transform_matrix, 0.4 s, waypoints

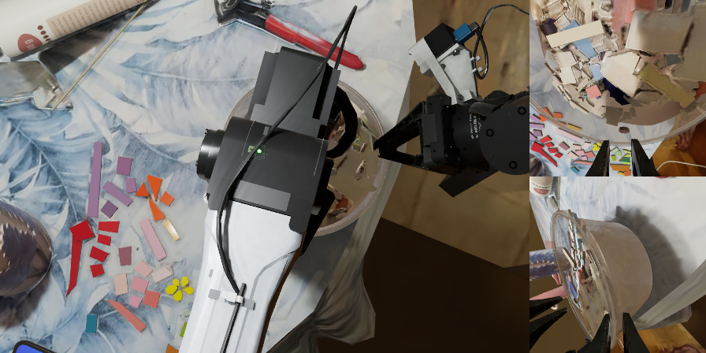R 146 -137 75, 56 52 -65, -47 -45 -76, 13. L 199 -3 100, 3 -2 -100, -98 -19 -3, 21. Camera 136 70 807, 12 -13 -98, -76 -66 0
right matrix: 0.683 -0.470 0.559 0.146 -0.730 -0.448 0.516 -0.137 0.008 -0.761 -0.649 0.075; gripper: 0.013
left matrix: 0.186 -0.982 0.029 0.199 -0.982 -0.186 -0.016 -0.003 0.021 -0.026 -0.999 0.100; gripper: 0.021

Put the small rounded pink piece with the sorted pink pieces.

right matrix: 0.684 -0.469 0.559 0.146 -0.730 -0.448 0.517 -0.137 0.008 -0.761 -0.648 0.075; gripper: 0.009
left matrix: 0.189 -0.982 0.024 0.197 -0.982 -0.190 -0.004 -0.008 0.008 -0.023 -1.000 0.095
